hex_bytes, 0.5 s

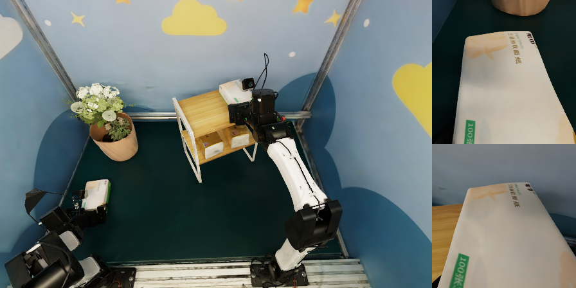R 106 528 595, -28 38 88, 96 1 30, 77. L -480 868 340, -3 58 81, 100 -2 5, 92. Camera 893, 2 79 62, 100 -3 0

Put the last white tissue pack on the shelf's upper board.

7107FC8768017CD7FB65C7DA8118097F57F57DE000
